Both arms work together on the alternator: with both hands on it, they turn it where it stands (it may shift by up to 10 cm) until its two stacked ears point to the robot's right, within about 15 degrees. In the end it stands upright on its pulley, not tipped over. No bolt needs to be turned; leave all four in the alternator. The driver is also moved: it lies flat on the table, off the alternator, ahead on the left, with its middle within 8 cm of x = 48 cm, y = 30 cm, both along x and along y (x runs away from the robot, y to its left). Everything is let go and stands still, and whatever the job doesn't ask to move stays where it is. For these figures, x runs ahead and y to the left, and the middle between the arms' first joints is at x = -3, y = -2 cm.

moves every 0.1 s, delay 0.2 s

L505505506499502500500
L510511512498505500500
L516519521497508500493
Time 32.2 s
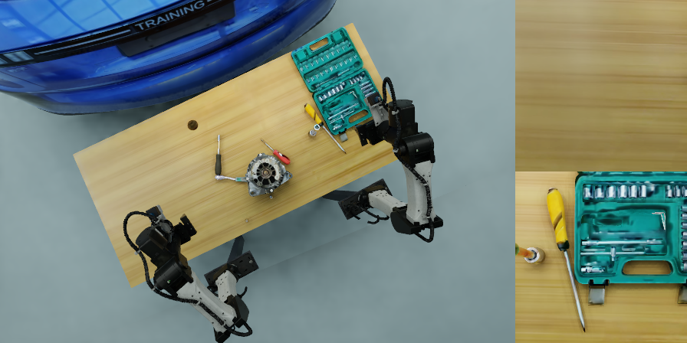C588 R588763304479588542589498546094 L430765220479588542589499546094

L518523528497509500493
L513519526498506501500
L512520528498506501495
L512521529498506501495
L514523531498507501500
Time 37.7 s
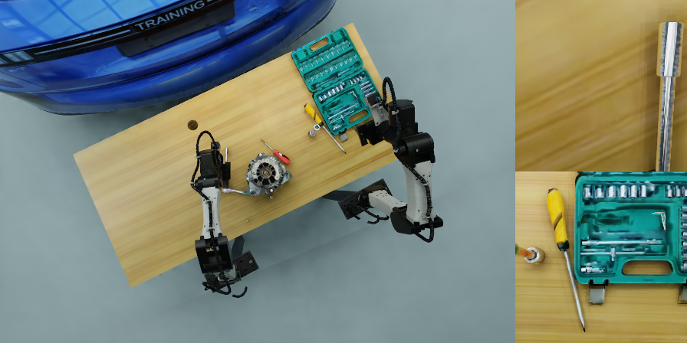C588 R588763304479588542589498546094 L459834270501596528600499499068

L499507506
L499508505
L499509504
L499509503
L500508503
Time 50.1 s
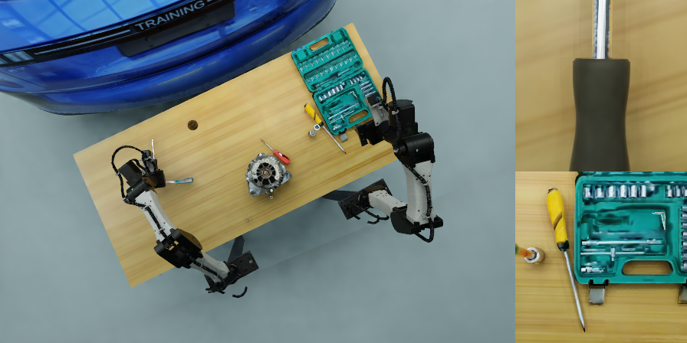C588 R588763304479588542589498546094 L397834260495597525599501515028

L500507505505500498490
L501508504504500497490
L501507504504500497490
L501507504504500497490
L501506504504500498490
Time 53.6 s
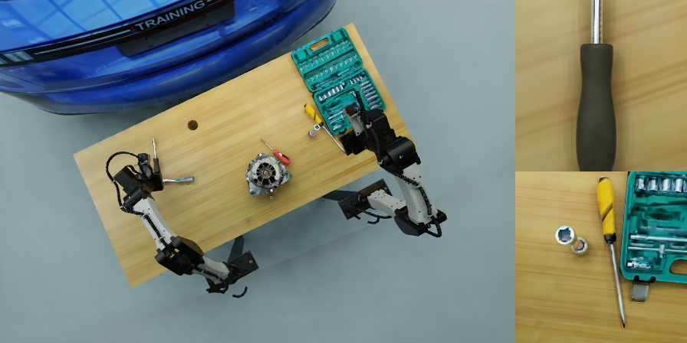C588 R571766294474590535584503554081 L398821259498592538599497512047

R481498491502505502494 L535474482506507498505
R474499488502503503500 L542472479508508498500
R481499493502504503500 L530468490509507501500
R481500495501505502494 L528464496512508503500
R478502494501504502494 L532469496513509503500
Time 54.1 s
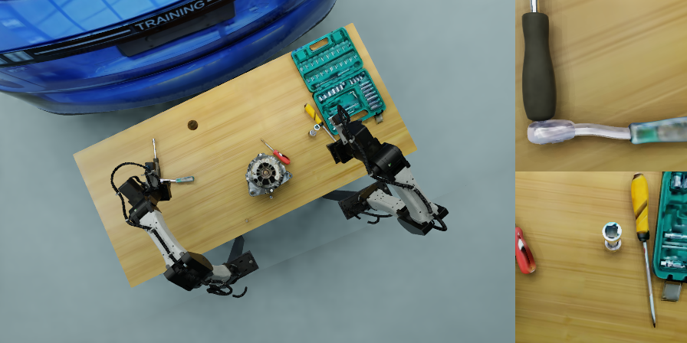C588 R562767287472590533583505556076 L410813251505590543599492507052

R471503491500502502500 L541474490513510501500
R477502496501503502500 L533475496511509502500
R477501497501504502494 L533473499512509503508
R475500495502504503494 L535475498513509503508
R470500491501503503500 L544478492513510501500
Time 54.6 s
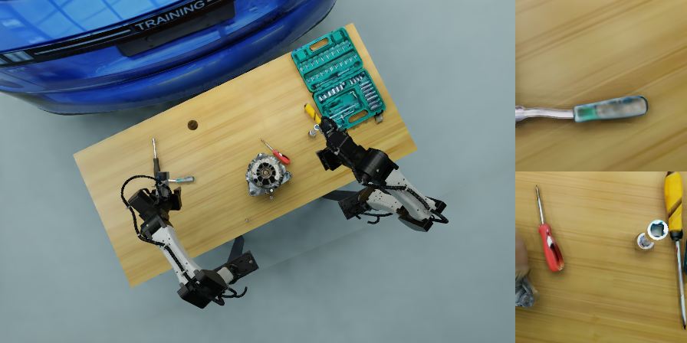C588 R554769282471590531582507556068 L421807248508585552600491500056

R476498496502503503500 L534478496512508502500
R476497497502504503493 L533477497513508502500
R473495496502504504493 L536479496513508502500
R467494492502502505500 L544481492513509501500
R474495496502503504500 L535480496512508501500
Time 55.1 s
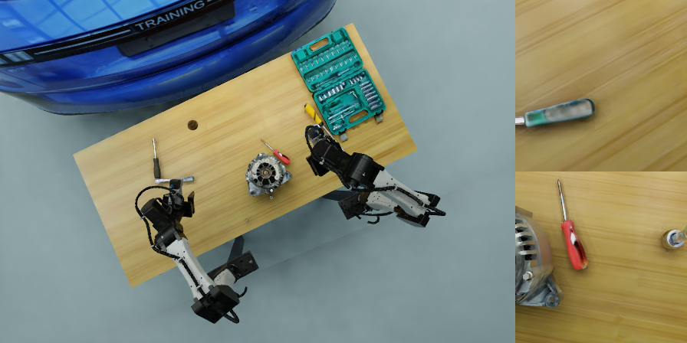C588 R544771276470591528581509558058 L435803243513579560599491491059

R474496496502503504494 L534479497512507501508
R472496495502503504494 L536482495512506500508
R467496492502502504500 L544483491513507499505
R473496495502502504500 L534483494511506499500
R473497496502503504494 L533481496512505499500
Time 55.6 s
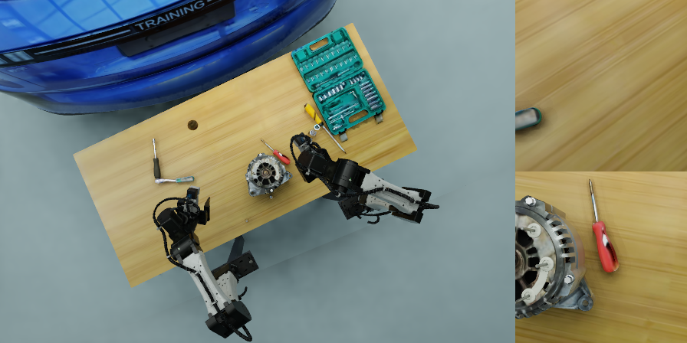C588 R534773270468591526580511559053 L450800238519572567598492481067

R472497494502503504494 L536483495512506499500
R466498491502502504500 L544485491512507499500
R472498494502502503500 L533483494511505499500
R473500495501502502494 L532483496512504499508
R471500495501502502494 L534486495511504498508
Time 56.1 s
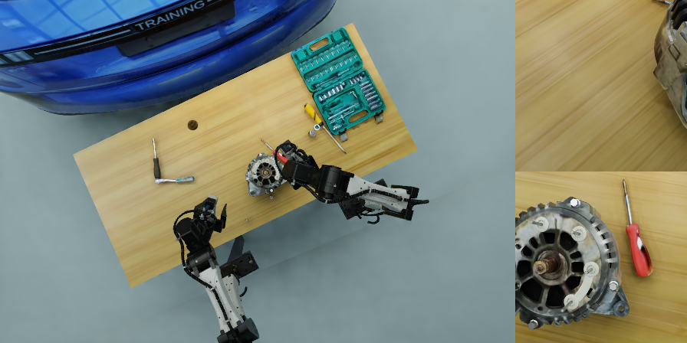C588 R524775265467591523579513560048 L465797234525564573596494472068

R467501492 L542486492512506499500
R474502494501502501500 L529485495511503500500
R477506495500502499495 L524486498511501500500
R480508498500502498495 L521490501510499500500
R480510497500502497500 L523491500509500501500
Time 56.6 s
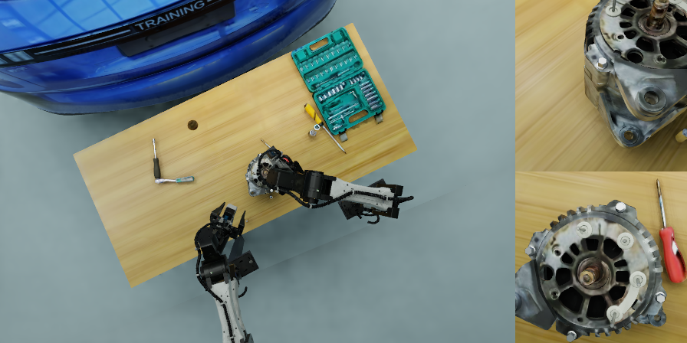C588 R514777261467592521578514561040 L480794231535554576592494462075

R484512496500501495500 L519489501510499501500
R490508497500501496500 L507487504509496501500
R497507500500501495500 L502492509507495501500
R503508501500502494500 L499494513506496501500
R503509502499502493500 L501496514506497502500
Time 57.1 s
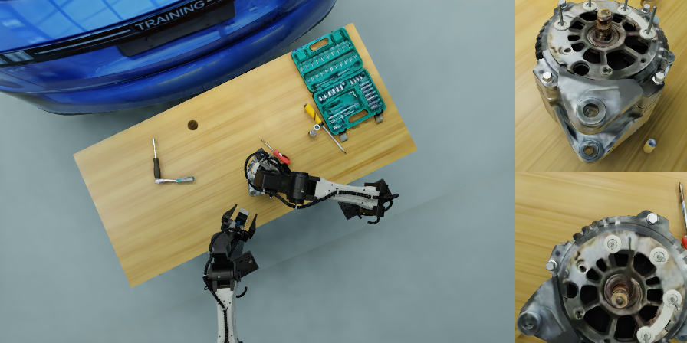C588 R507781260469593520578513561038 L489795229539550577590495457075

R504511502499502493500 L500496513506497502500
R504510502499501493500 L501497513506498502500
R505510502499501493500 L500495512507497502500
R504509502499501493500 L501495512507498502500
R504509501499501493500 L500493511506498501500
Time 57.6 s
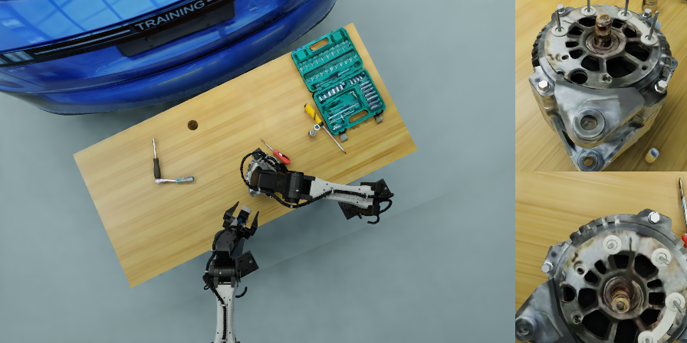C588 R506784260472594520579510561038 L491797232540549577590496456075

R504506501499501494500 L498492510506497501500
R505504501499501495500 L497491508506497501500
R506503500499501496500 L497490507506497501500
R506503500500501496500 L498491506505497502500
R506503501500501496500 L497491506505497502500
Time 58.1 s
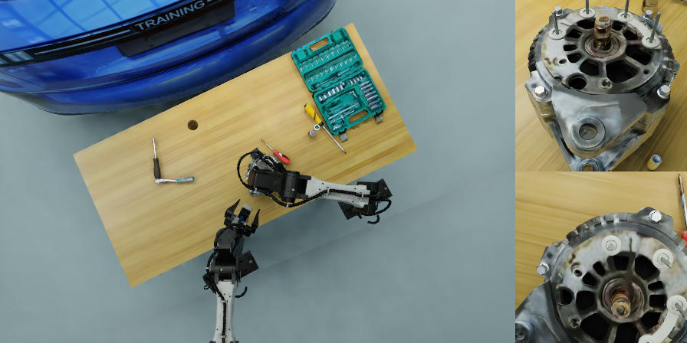C588 R506785260475595519579509561038 L491798233540548578590496456075

R506503501500501496500 L497491505505497502500
R506503501499501496500 L497490505505497501500
R506503501500501496500 L497490505505497501500
R506503500500501496500 L497491505505497501500
R506503501500501496500 L497491505505497502500
R506503501500501496500 L497492505504497502500
R506503501500501496500 L497492505504498502500
R506503501500501496500 L497492505504498501500
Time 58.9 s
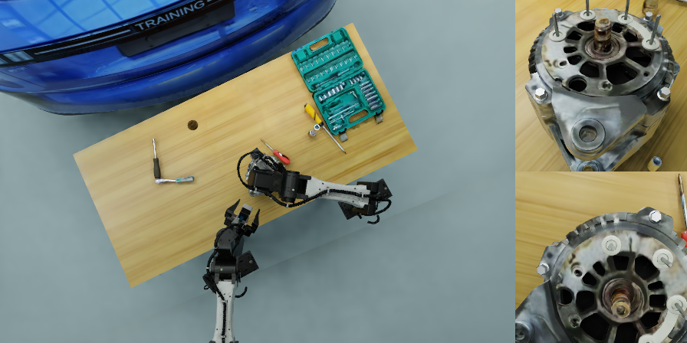C588 R506785260475595519579509561038 L492798233540548578590497456075

R506503501500501496500 L497491505505498501500
R505503501500501496500 L497490505505498501500
R503502501 L498490505505498502500
R502501501 L498490505505498502500
L498490505505498501500
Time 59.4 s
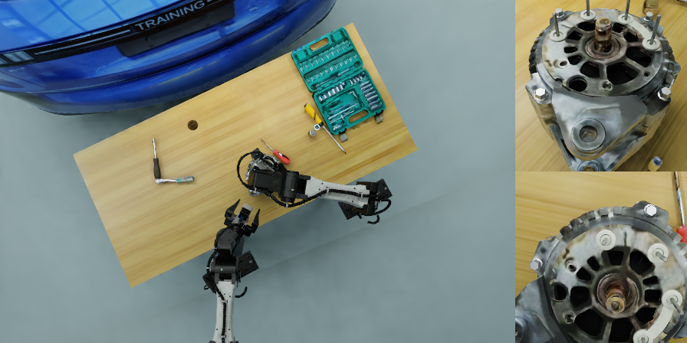C588 R507786260478596519579507561038 L492798233540548578590497456075

L497490505505498501500
L497490505505498501500
L497491505505498501500
L498490505505498502500
L498490505505498502500
L498491505505498501500
L497491505505498501500
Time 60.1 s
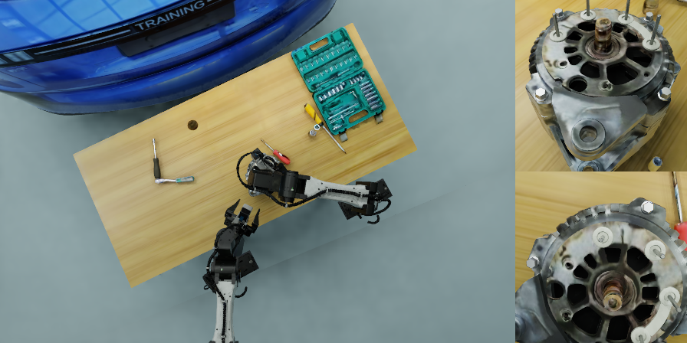C588 R507786260478596519579506560038 L492798233540548578590497456075

L497491505505498501500
L497491505505498501500
L498491504505498502500
L498491504505498502500
R500511501499500498500 L500499510504499501500
R500523501498501496500 L501508515504500501500
R499532502498501494500 L503512519504501501500
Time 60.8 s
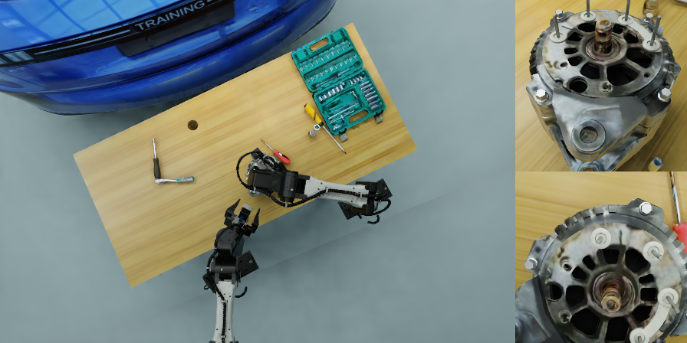C588 R507786260479596519580506560038 L492798234540548578590497456075

R499538503498501493500 L505509519505501501500
R495534504498501496500 L506498520509502501500
R494527505 L507492518510502501500
R493518504 L505489516510501501500
R493515504499501502500 L505490513509501501500
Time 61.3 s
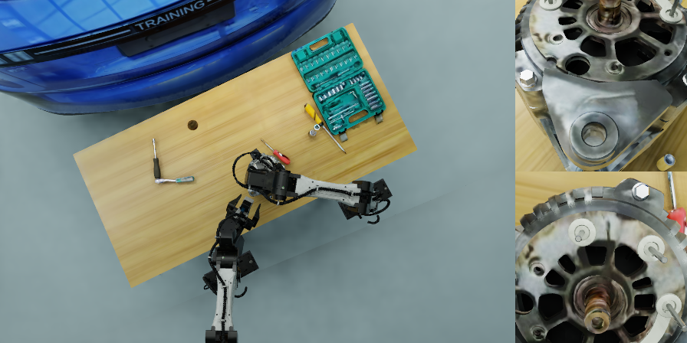C588 R509797260489598518580498560038 L493808239541552575589495455075

R493513503 L504491512508501501500
R494515503499500501500 L504493511507501501500
R495517503 L504494511506501501500
R495517503 L504494510506501501500
R495517503499500500500 L504494510506501501500
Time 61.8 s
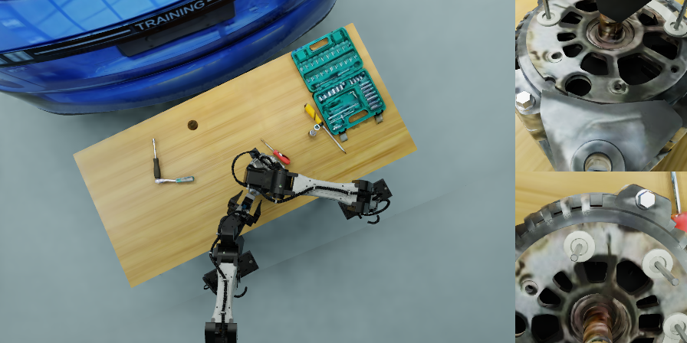C588 R508800261489598518581498559038 L494809241542550576589496454075

R496514503 L504492509506501501500
R496511502 L503491507506501501500
R497509502 L503490505506500501500
R497508502 L502490505506500501500
R497508501 L502491504505500501500
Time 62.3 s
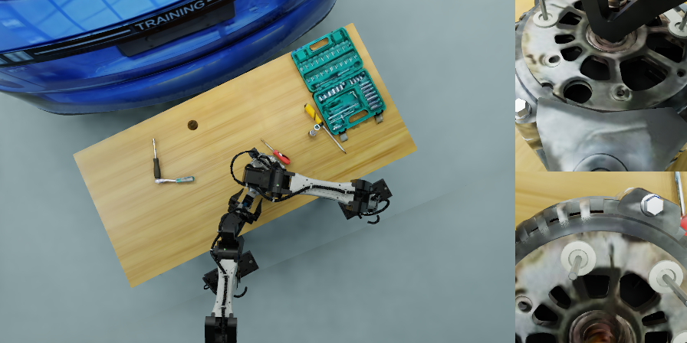C588 R507802261489598518581498559038 L494810243542550576588496453075

R498508501 L501491504505500501500
R498508501 L501491504505500501500
R498508501 L501491504505500501500
R498508501 L501491504505500501500
R498508501 L501491504505500501500
R498506501 L501491504505500501500
R497502501 L501492504505500501500
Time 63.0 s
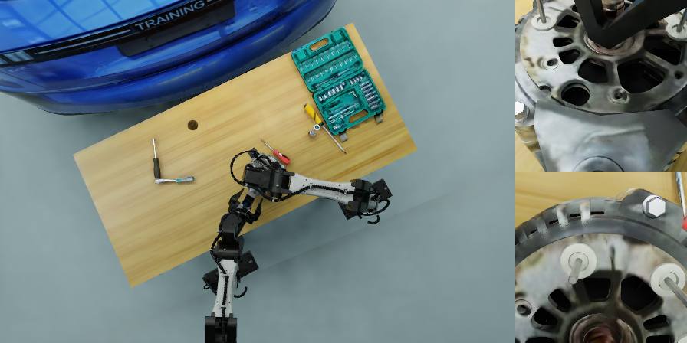C588 R507804262490598518581498559038 L495809243543549576588496453075

R498501500 L501493503504499501500
R498501500 L500495502
R498502499 L499497502
R498501499 L497497502
R498501499 L497497502
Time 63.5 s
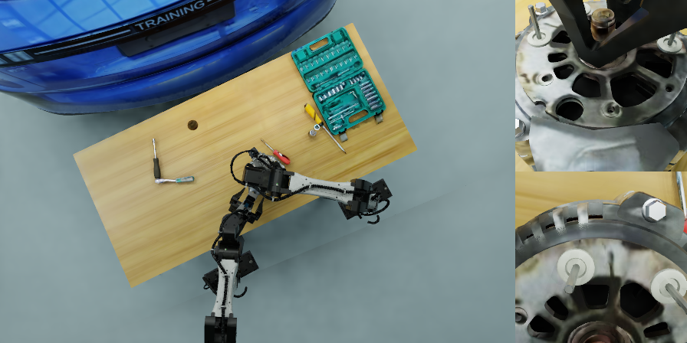C588 R507804262489598518581498558038 L496808244544547577587498452075

R498501499 L497498501
R498501499 L497498501
R498501500 L497498501
R499501499 L497497502
R498502499 L497497502
R498502499 L497497502
R498501499 L498497501
R499501499 L498497501
R499502499499499500494 L498497501501499501494
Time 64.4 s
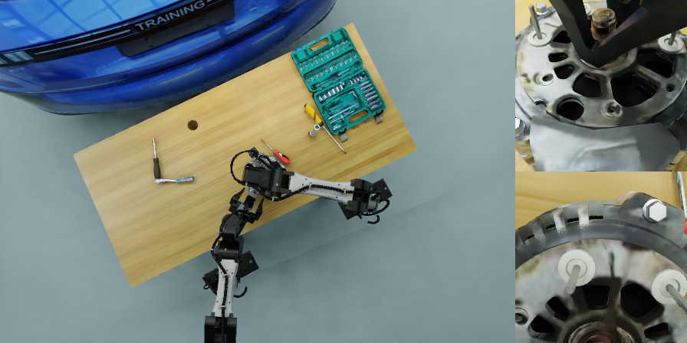C588 R507804262489598518581498558038 L496808244543547577588498452075

R499502499499499500494 L498497501501499501494
R499502499499499500488 L498497501501499501488
R499502499499499500488 L498497501501499501488
R499502499499499500488 L498497501501499501488
R499501499499500500488 L498497501501499501488
R499501499499500501490 L498497501501499501488
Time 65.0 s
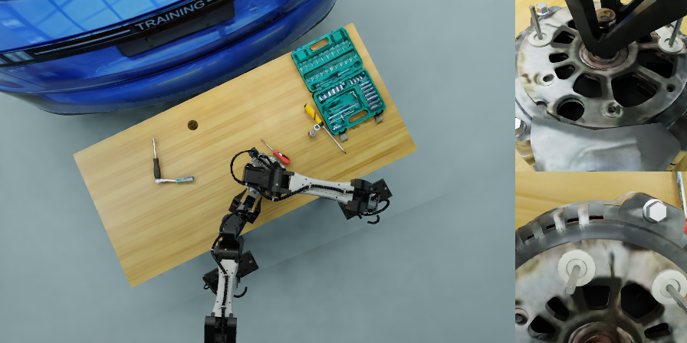C588 R507804262489598518581498558019 L496808244543546577588498452057

R500500500499500500492 L498498501500499500488
R500501500499500500495 L498498501500499500488
R500500500499500500495 L499498501500500500488
R500500500499500500504 L500498500500500500488
L500498500500500500494
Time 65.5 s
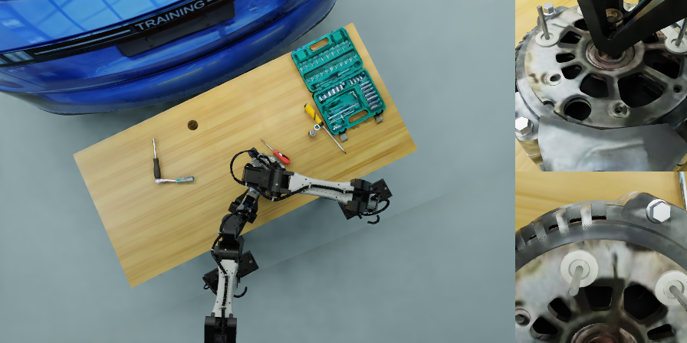C588 R507804262489598518581498559014 L495808244542547578588499453041

L500498500500500500494
R500501500499497500500 L501498499500498500494
R500500500499495500500 L503498499500496500504
R500500500499491500500 L505498497500492500500
R499500500499488500500 L507498497500489500500
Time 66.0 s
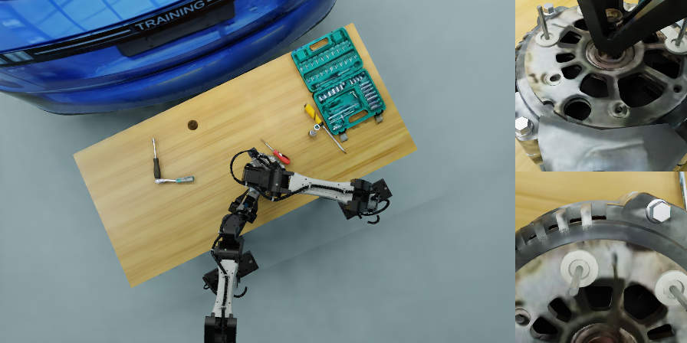C588 R507804262489598517580499559014 L495808244541547578589499454041

R499501499500485500500 L509498496501486500500
R499501499500483501500 L510498496501484500500
R499501499500482501500 L510498497501483500500
R499500499500481501500 L510498498501482499500
R499500499500481501500 L510498499501482499500
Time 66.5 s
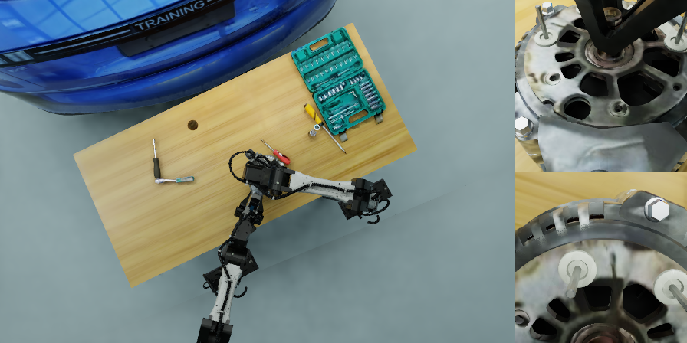C588 R507804262487598514569499572014 L499808242526547584596500470040

R498501500501481502500 L510498500501482499500
R499501500501480502500 L511497501500481499500
R499500500501480502500 L511497502500481499500
R498500500501480501500 L511497503500480499504
R498500499501480501500 L510497503500480499500
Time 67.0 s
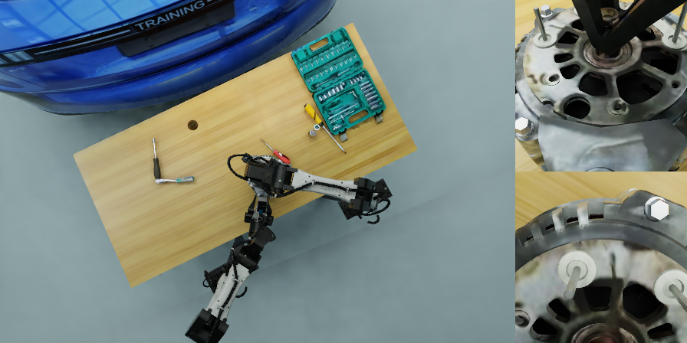C588 R507804262485598510552500586014 L504808240507546588600501491039

R498500499501480502500 L509497504500480499500
R498500498501480502500 L509497504500480499500
R497500498501480502500 L509497504500480499500
R497500497501479502500 L510497505500480499500
R497500496500479502500 L509497505500479499500
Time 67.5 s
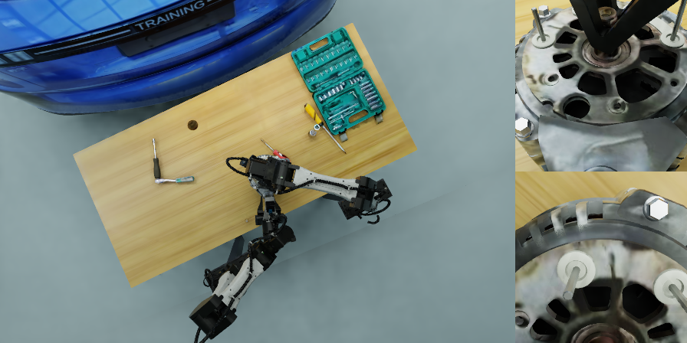C588 R507804262483598506531500595014 L509808241488546588599502513038

R497500496500479502500 L508497505501479499500
R496500495500479502500 L508497505501479499500
R496500495500480502500 L506498505501480499500
R496500494500484502500 L503498504502484499500
R496500494500486502500 L501497504502485500504
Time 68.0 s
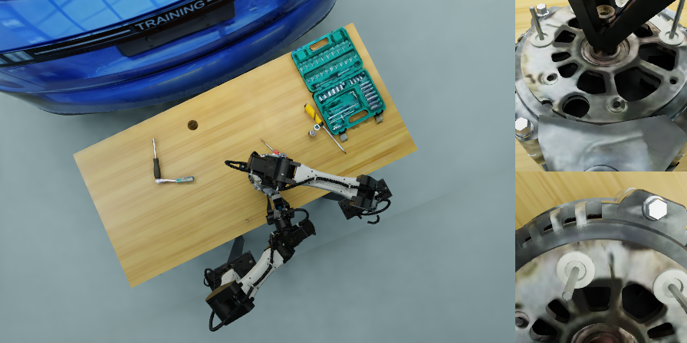C588 R508804263482598502509499600014 L514808242469548582594502534038

R496500494500486502500 L501498504502485500500
R496500495499486502500 L501497504502485500500
R497500495499486501500 L500498504503485501500
R497500494499487501500 L500497504503486501500
R496500493499490501500 L498498503503489501500
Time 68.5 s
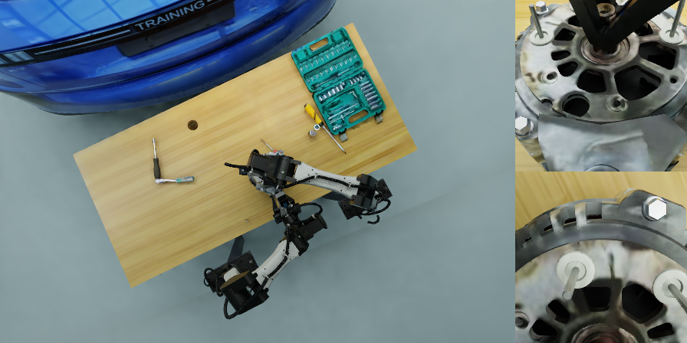C588 R507804263481598500495499600014 L517808244458549577588502547037

R496500493499493501500 L496498502503492502500
R497500494499495501500 L494498501503494502500
R497500494499496501500 L494498501503495502500
R497500494499496501500 L494497501503496502500
R497500494499496501500 L495497502503496502500
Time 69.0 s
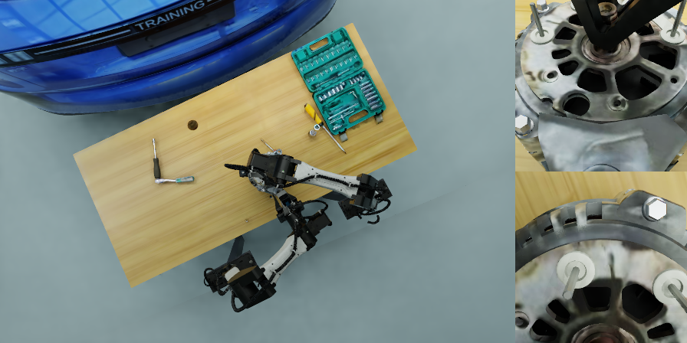C588 R507804263481598499490499599014 L518808244454549574585501553037

R497500494499496501500 L494497502503496503500
R497500494499496501500 L494497502503496503500
R497500494499496501500 L494497502503496503500
R497500495499496501500 L495497502503496503500
R497500496499497501500 L495497502503496503500
R498500496 L495497501503497503500
R498500496 L494497501502497503500
R498500496 L494498501502497503500
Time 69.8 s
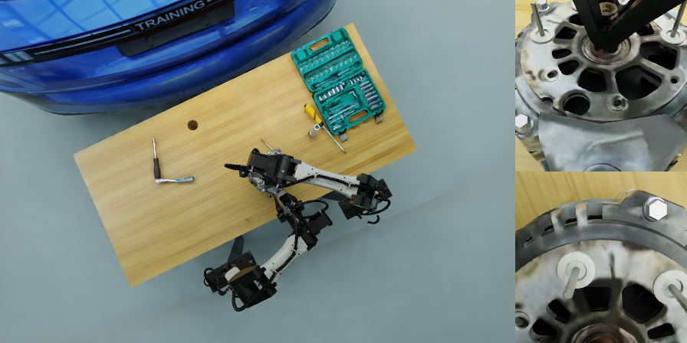C588 R507804263481598498488499599014 L518808244453549574585500553037

R498500496 L494497501502497503500
R498500496 L495497501502497503500
R498500496 L495497501502497503500
R498500496 L495497501502498503500
R498500496 L494497501502498504500
R498500496 L494498501502498504500
R498500496499499500524 L494497501502498504534
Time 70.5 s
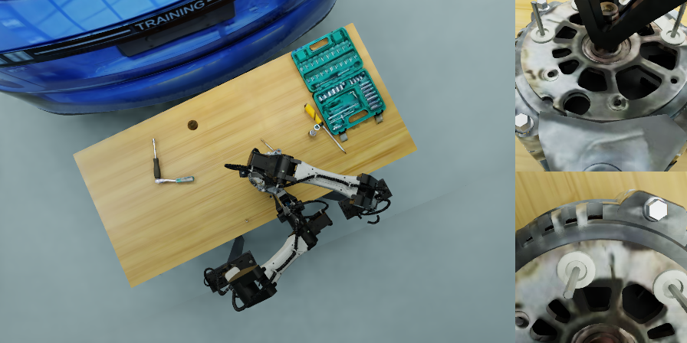C588 R507804263481598498488499599014 L518808244453549574584499554037

R498500496499499500524 L495498501502498504534
R499500498499500500515 L495497501501498504520
R501498504500503500500 L494497501501499505500
R502496507501504500500 L494497501501499506500
R502497507501505500500 L495497501500499506500
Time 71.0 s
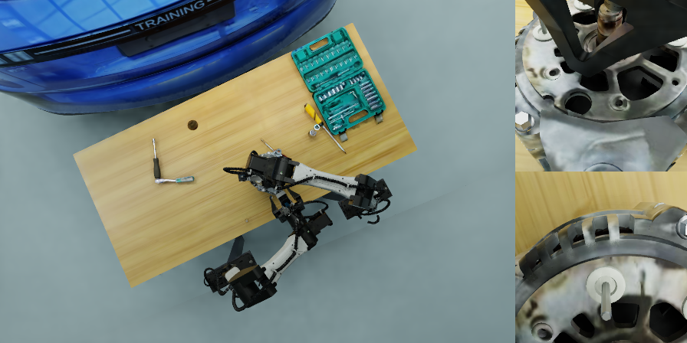C588 R506805260481598495482501598037 L518808244453549574583496555070

R504488507502505501500 L499491494500502506500
R505479508502505501500 L504484487500504507500
R511465508502507504500 L503475479499510507500
R516450508503508506500 L501467473498514507500
R529451506504511509500 L486465477495516508500
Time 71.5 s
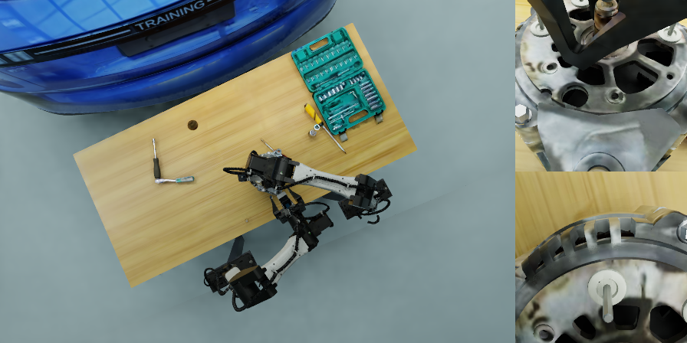C588 R505804261479598496482500598037 L521807242456549575585496552070

R539449504505515512500 L475472482492518510500
R545458503505518514508 L469485488489519512495
R542468505506520515508 L470492493488520511495
R536478509507522517508 L471494497487521511494
R533483511507523518500 L472494498487523510500
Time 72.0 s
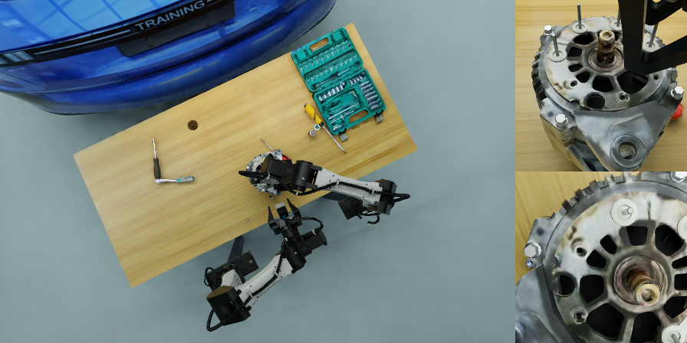C588 R518793257469595499488498599045 L514795235471551581594498535066

R531483512508525519506 L473494498487525509500
R528480511509526521505 L474495498486527509500
R523480509509527522507 L477496500486529509494
R520481506509527522505 L481497501485531509494
R514481504509528523506 L486498502484533509494
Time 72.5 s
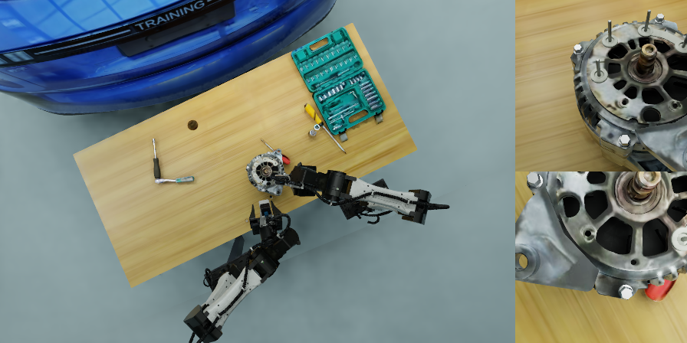C588 R533793255455589509506493600055 L500789235485560579599505515060

R511481503508528523505 L492497502484535508500
R506481501508529524507 L498491504484536506495
R503480501507531524505 L503487506485537504500
R498480499507532525506 L509490509485537504495
R494479500506533526500 L513494509484537504500
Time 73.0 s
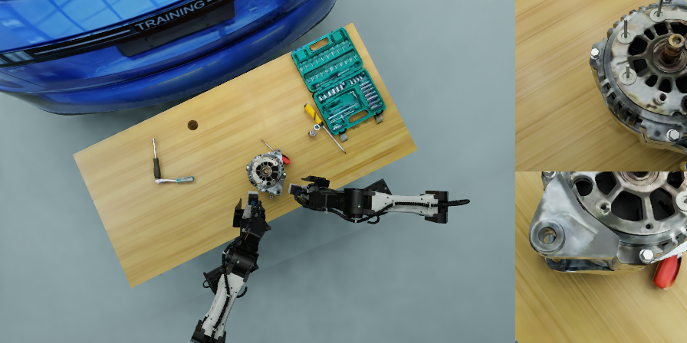C588 R538794246443579523522488597065 L490785240502572570598511487051

R491479500506533527506 L517494510484537503495
R489479501506533527500 L519492511484536503500
R488482501505533526506 L520492511484535502494
R488482501505532526500 L520494511484534502500
R486481503505532527505 L520499510483533501495
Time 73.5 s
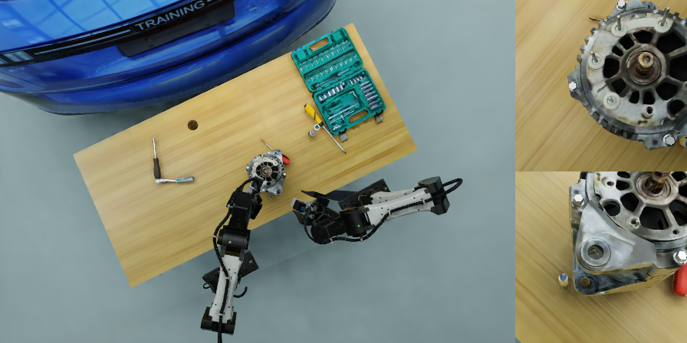C588 R534795235436566539542487590074 L493780250519583553587510452043

R484478505504531528500 L519503508483531501500
R486473509503526526500 L515506500486524500500
R489473516502522523500 L512513492489517499500
R491475520502519519500 L510515488491512498500
R491478520502517516500 L510515492493509497500
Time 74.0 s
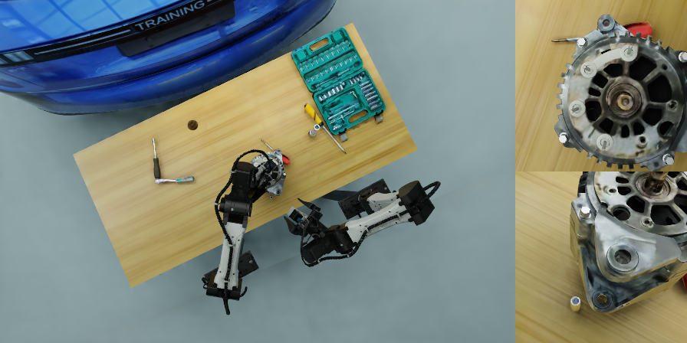C588 R530798231439556556562490578078 L498780259528590534570505429039

R490480518503515515500 L511517495494508497500
R491480519503514514500 L510518496494507497500
R492479519503513514500 L510518497494507497500
R492478519503513514500 L511517498495507497500
R492478518503513514500 L512517499496507497500
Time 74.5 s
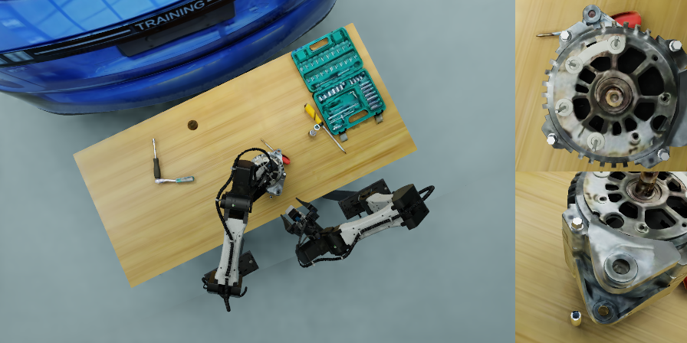C588 R527800232441554560567492574078 L498783258529591531568503427039

R492479518503512513500 L512516499496507497500
R494478517503511513500 L512514499497506497500
R495476517503511512500 L510512498497506497500
R497476516503510512500 L509510497497506497500
R497476516504510512500 L509508497497505497500
